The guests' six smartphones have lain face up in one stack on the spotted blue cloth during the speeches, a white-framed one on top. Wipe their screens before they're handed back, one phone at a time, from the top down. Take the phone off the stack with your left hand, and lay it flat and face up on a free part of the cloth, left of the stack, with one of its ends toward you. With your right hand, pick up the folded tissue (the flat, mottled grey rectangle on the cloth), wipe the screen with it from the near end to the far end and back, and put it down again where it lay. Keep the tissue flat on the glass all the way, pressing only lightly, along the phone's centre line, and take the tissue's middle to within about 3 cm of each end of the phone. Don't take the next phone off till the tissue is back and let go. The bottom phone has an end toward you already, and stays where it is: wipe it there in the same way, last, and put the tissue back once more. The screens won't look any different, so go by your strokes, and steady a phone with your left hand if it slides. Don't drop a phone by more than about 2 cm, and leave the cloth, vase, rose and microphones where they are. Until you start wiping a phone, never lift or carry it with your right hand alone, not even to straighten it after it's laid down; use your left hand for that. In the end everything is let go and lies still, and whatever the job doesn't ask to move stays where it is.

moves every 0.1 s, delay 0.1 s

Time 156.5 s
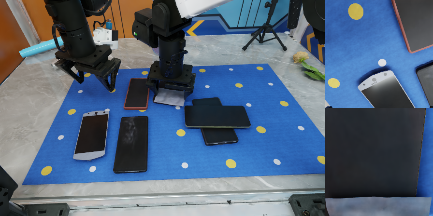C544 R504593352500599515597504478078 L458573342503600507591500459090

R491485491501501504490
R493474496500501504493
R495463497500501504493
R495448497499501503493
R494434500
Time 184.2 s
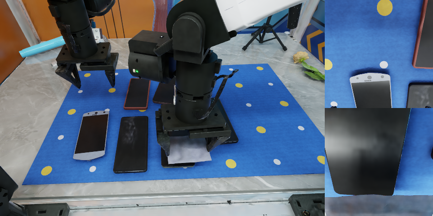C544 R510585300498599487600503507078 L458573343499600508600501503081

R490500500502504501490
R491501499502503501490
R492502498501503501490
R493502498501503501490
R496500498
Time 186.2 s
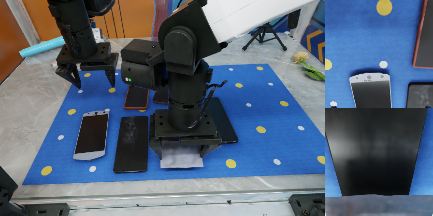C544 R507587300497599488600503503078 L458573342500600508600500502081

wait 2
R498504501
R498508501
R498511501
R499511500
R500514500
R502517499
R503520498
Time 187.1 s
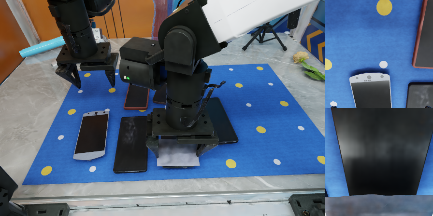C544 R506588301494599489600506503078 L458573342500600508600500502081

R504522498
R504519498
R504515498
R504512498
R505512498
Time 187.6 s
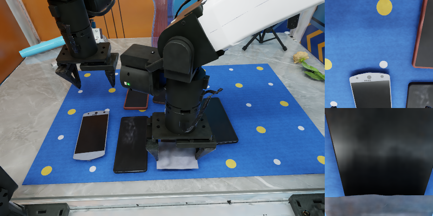C544 R505590301495599489600506503078 L458573342500600508600500502081

R505512497
R505512497
R504510498
R502506499
hold
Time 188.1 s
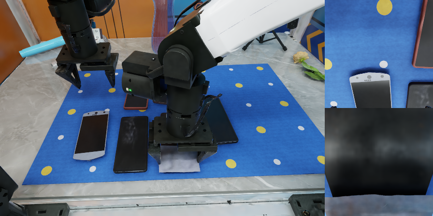C544 R507593300497599488600504503078 L458573342499600508600500502081

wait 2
R500499511500501500490
R500497522500503500490
R500497527
R500497531
R500497529
R500498527
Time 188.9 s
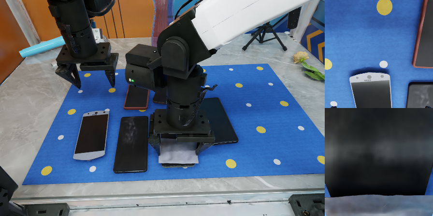C544 R507593307496599487600504499078 L458573342499600508600500502081

R500498528
R500498528
R501498529
R501498529
R501498528
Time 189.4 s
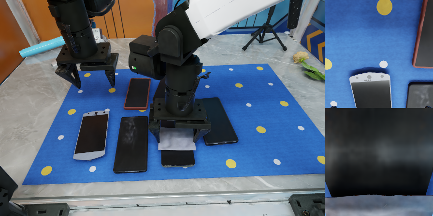C544 R506593315496599487600504499078 L458573342499600508600500502081

R501499528
R501499528
R501499529
R502499529
R502499529
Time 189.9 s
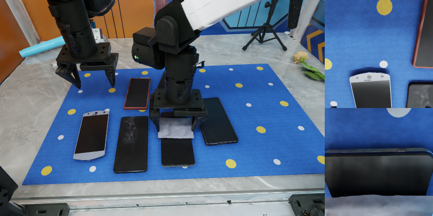C544 R506593324496599487600504500078 L458573342499600508600500502081

R502499529
R502500529
R502500529
R502500529
R502500523
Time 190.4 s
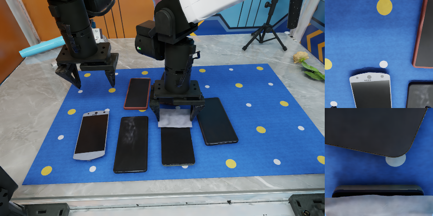C544 R506593332496599487600504500078 L458573342499600508600500502081

R502500516
R499496500503497501490
R496492489504496503490
R497492482504497502490
R497493477503497502490
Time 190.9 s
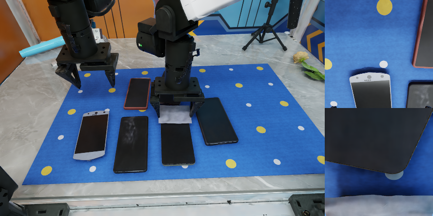C544 R506593332496599490600504502078 L458573342499600508600500502081

R497494476
R498494477
R499494476499502502490
R499495474498502502490
R499495473497502502490
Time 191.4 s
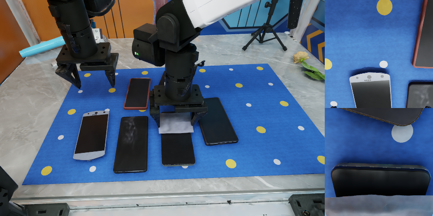C544 R506592323496600493600504506078 L458573342499600508600500502081

R499495472497502502490
R499495472497503502490
R499495471497503502490
R498495471497503502490
R498496471497502502490
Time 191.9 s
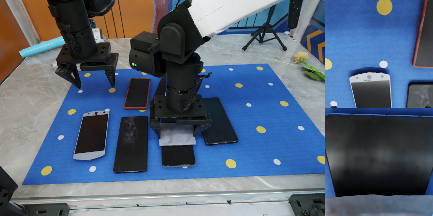C544 R507592315496600493600504506078 L458573342499600508600500502081

R498496472497502502490
R499496472497503502490
R499496471496503501490
R500496470496503501490
R500496471496503501490
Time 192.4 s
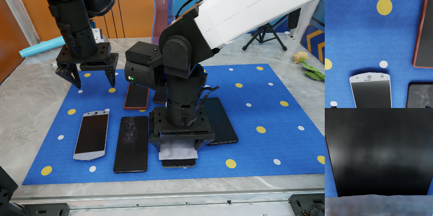C544 R506592306496600494600505506078 L458573342499600508600500502081

R501496470496503502490
R500496478496503502490
R500496486497503502490
R499483493497503501490
R499470494497502500490
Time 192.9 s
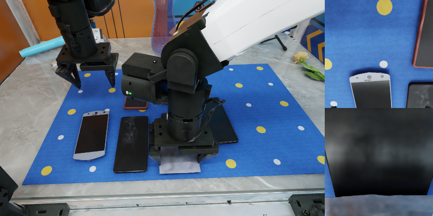C544 R507593300496600493600505504078 L458573342499600508600500502081

R499458494496501499490
R497449497497501500490
R500458497
R504471496
R506482495
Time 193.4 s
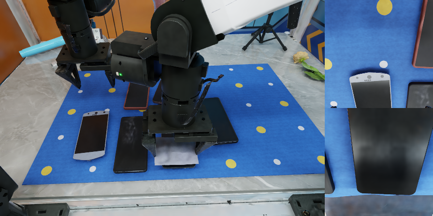C544 R506583299497599490600503504078 L458573342499600508600500502081

R503485496
R500485498
R499485498
R498486499
R498489500
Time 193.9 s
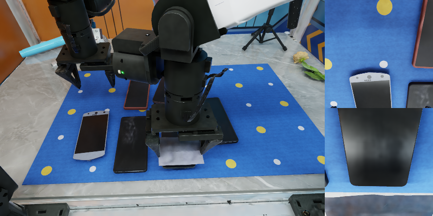C544 R507580298498599489600503504079 L458573342499600508600500502081

R499495500
hold
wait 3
R508501504500497500490
R516502508500494500490
R529502512501490499490
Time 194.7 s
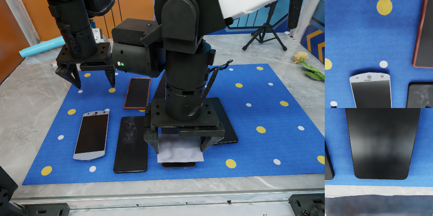C544 R507579299496599488600504504080 L458573342499600508600500502081

R541504515501486498490
R541505514500484498490
R543506515501482498490
R544506515501481498490
R546506515501480497490
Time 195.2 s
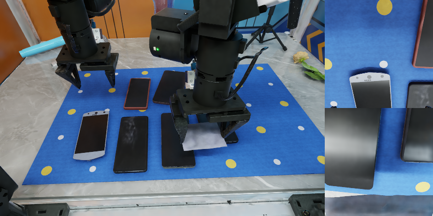C544 R521579305497599488599505516080 L458573342499600508600500502081

R547506516501479497490
R547506515501478497490
R549507514500477497490
R548506514500477497490
R548507514500477497490
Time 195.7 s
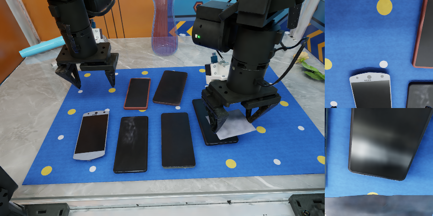C544 R538579314499599490594504534079 L458573342499600508600500502081

R547507513500476497490
R547507513500476496490
R547506512499476497490
R547507512499476497490
R547507511499476497490
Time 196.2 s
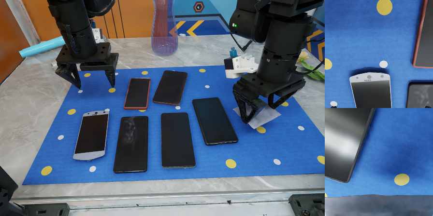C544 R556579322502600492586502551079 L458573342499600508600500502081

R546507511499476497490
R545506512499476497490
R537516510499478498490
R527524508499481498490
R518529505498484499490
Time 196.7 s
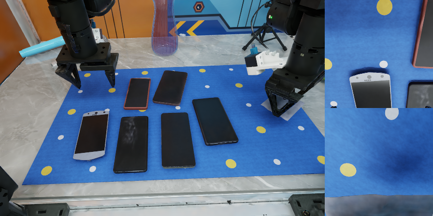C544 R572581328506600494574500567080 L458573342499600508600500502081

R514529504498487499490
R509521504499491499490
R505519502499494499490
R502519500499496499490
R502521497498497499490
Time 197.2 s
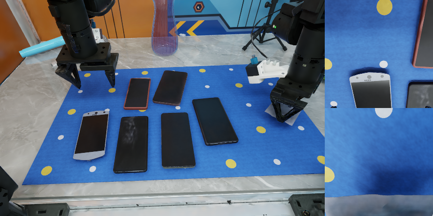C544 R574587330507600495568499573080 L458573342499600508600500502081

R502520496498497499490
R502519497498497499490
R502518497498498500490
R502519497497498500490
R502516496497498500490
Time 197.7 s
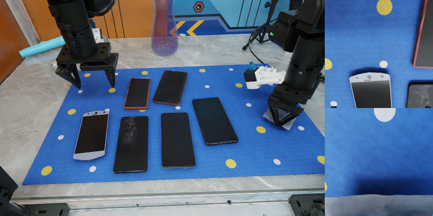C544 R574591330507600495568499574080 L458573342499600508600500502081

R502513496498498499490
R502511495
R502510494497498499490
R502509494497498499490
R502509494497498499490
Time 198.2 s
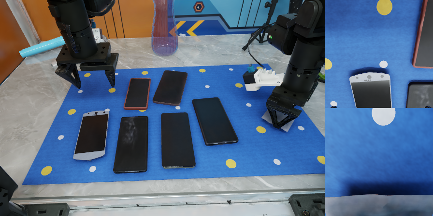C544 R574593330507600495567499574080 L458573342499600508600500502081

R502508495
R501505497
R500502499
hold
hold
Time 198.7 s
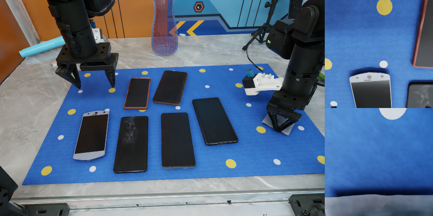C544 R575595329508599493566500575080 L458573342499600508600500502081

hold
R500500499500501500515
R500500499500501500515
R500500500500501500512
hold
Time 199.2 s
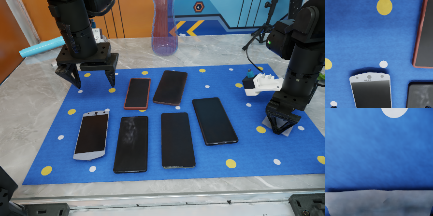C544 R575595329508599492566500575093 L458573342499600508600500502081

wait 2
R499491501
R498483501499500499500
R497474501498500498500
R495466503
R496473500
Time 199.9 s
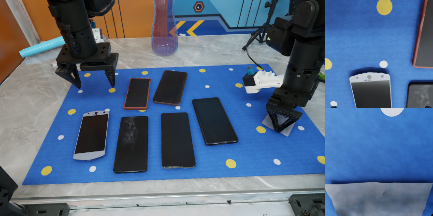C544 R574590330509599491566500575093 L458573342499600508600500502081

R498482497
R500489495
R500492498
R499492500
R499492502
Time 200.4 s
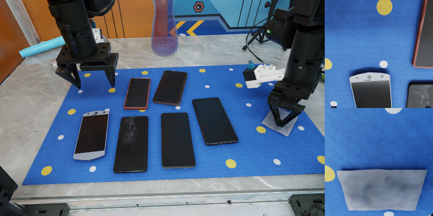C544 R574588328510599489566501575093 L458573342499600508600500502081

R499492503
R499494503
R499498501
hold
hold
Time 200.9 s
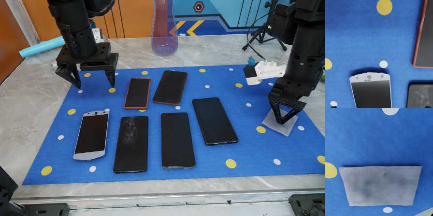C544 R574586329510599491566500575093 L458573342499600508600500502081

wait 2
R500507500
R501514500
R501513500
R501518499
R501519499
R502521499498499499500
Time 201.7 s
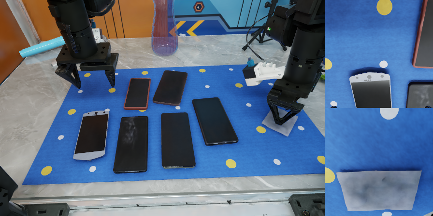C544 R574588330510599492566499575093 L458573342499600508600500502081

R502518499
R501516499
R501516498
R501517497
R502518497
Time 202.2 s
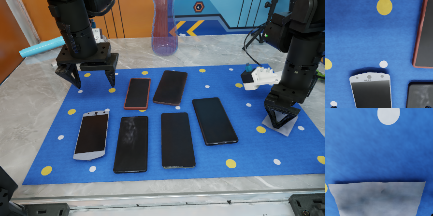C544 R574591330510599492566499575093 L458573342499600508600500502081

R501516498
R501513497
R501511497
R502510496
R502509496
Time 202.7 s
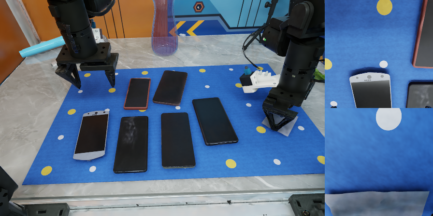C544 R574593330510599492566499575093 L458573342499600508600500502081

R502509495
R502509495497499500500
R502508496
R501505498
hold
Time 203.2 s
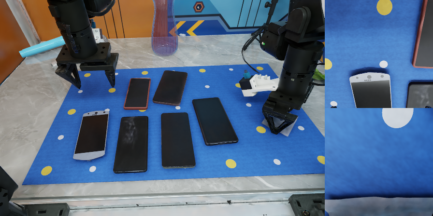C544 R574595329511599490566500575093 L458573342499600508600500502081

hold
hold
R500501500500500500477
R500501500500500500477
R500501500500500500487
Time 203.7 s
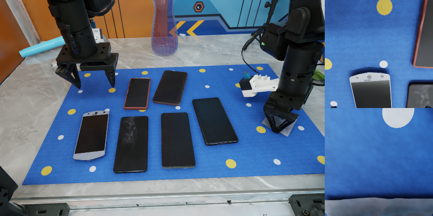C544 R574595329511599491565500576079 L458573342499600508600500502081

R500500500500500500492
R500500500500500500493
R500500500500500500493
R500488500
R500476500
R496462499500501500490
R493448499501503500490
R480456494501511501490
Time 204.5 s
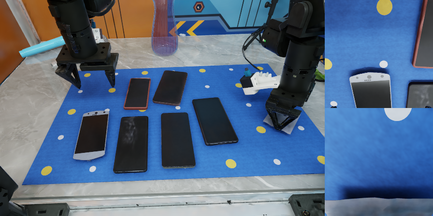C544 R574589330511599491565500576078 L458573342499600508600500502081

R468469485499519501490
R459483477496525502490
R456488478497530502490
R467488487499526502490
R466489489500527502490
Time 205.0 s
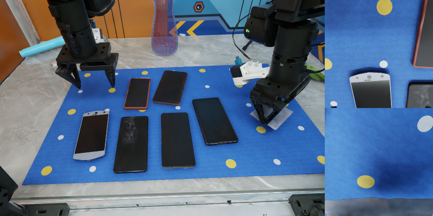C544 R560584324509599488578501562078 L458573342499600508600500502081

R463489489500528502490
R468490491500523502490
R465491490499525502490
R464491490499527502490
R467491492500523502490
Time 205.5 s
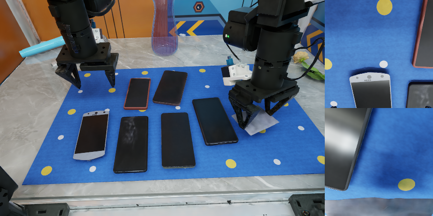C544 R549584319504599485592502540078 L458573342499600508600500502081

R467492493500523503490
R471493496501522503490
R471494498501521502490
R473494499501518502490
R479497502502514502490
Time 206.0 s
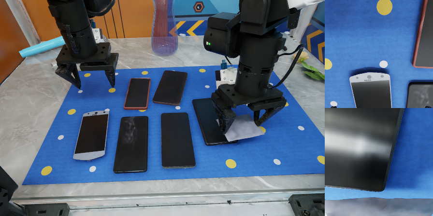C544 R540584314501599483598503520078 L458573342499600508600500502081

R485499503502510503490
R488501504502507502490
R491503502501505502490
R492505500501504501490
R494505499500503501490
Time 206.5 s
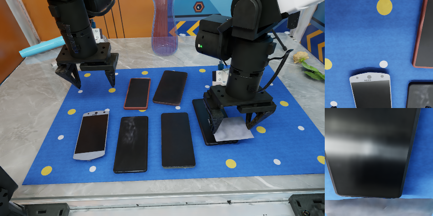C544 R536586315498599485599504513078 L458573342499600508600500502081

R494503499
R495501500
R496499500
R497498499
R497497499
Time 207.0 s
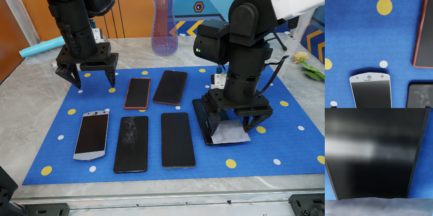C544 R535588315497599485599505512078 L458573342499600508600500502081

R498497499
R498497499
R499497500
R499497500
R499497500
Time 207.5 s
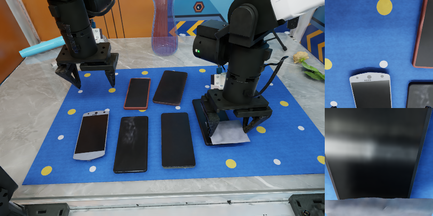C544 R535588315497599485599505511078 L458573342499600508600500502081

R499497500
R499497501
R499497502
R499498502
R499499501
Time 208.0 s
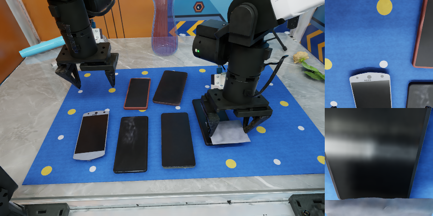C544 R535587315497599485599505511078 L458573342499600508600500502081

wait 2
R499504501
R499509501
R499512500
R499512500
R500515498
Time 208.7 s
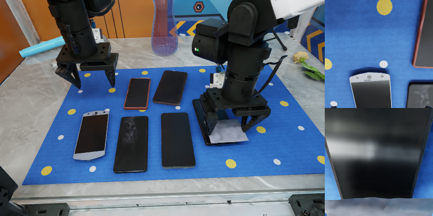C544 R534588315496599486599506511078 L458573342499600508600500502081

R501516497
R501517497
R501518497
R501515498
R502513497
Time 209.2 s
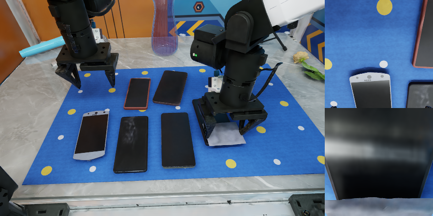C544 R534591315496599486599506511078 L458573342499600508600500502081

R502510497
R502509497
R503508497
R503508496
R503507496
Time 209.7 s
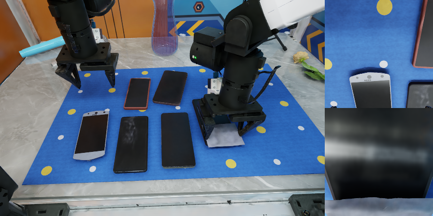C544 R534592315496599486599505511078 L458573342499600508600500502081

R501504498
R500503499
R500503499
R500503499
R500502499
R500502499
R501502499
R500502499
R501502499
R501502499
R501502499
R501497509499502499490
R502491519499503499490
R500491526
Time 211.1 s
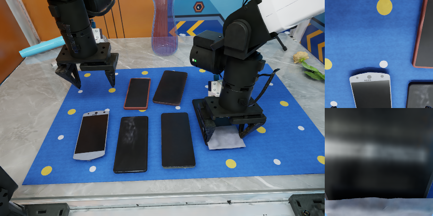C544 R534593315498599483599504510078 L458573342499600508600500502081

R500492531
R499493533503500501490
R499493534504499501490
R498493536505498502490
R498493538506497502490
